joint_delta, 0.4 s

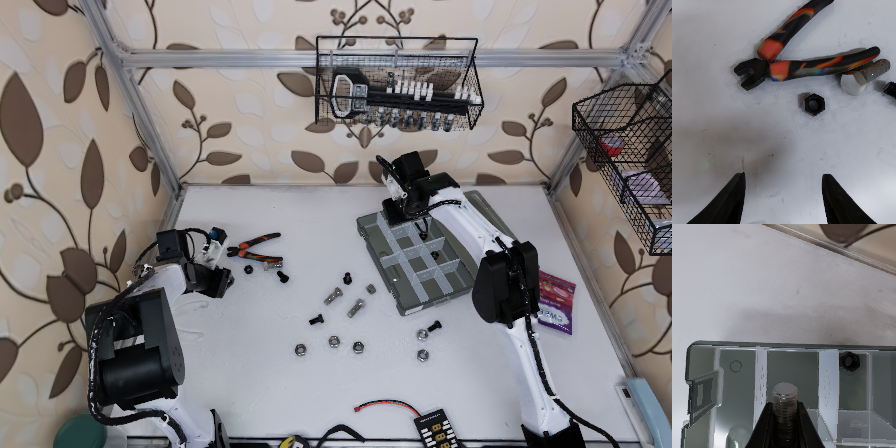R joints 22 145 136 -52 0 1, 560 -73 83, 46 19 -87, 37 -93 -1, 15. L joints 16 97 55 -21 19 32, 384 361 55, 52 -19 -84, -35 -94 0, 54. Camera -121 64 881, 63 2 -78, 1 -100 -1

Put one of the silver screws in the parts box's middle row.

R493499508523502500485 L500500500500500500499
